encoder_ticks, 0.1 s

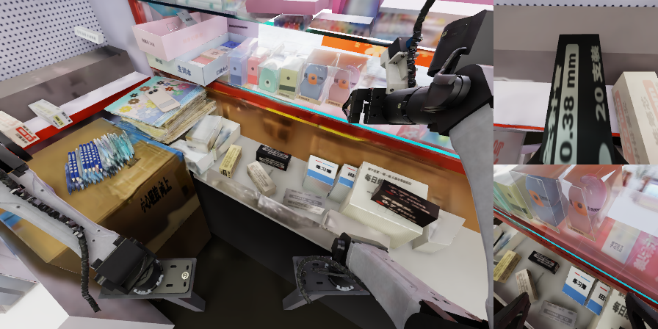R joints -18 52 65 -49 -14 -10, 272 -274 375, 82 0 -57, 0 -100 0, 93. L joints 60 127 112 -19 0 0, 312 782 265, 40 72 -56, 87 -49 0, 38. Camera -104 5 624, 65 -2 -76, -2 -100 1
1849,2635,2784,1487,1885,1929,93,2735,3497,3327,1831,2043,2045,38

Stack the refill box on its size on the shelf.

1849,2635,2784,1487,1885,1929,93,2736,3513,3324,1826,2045,2045,25
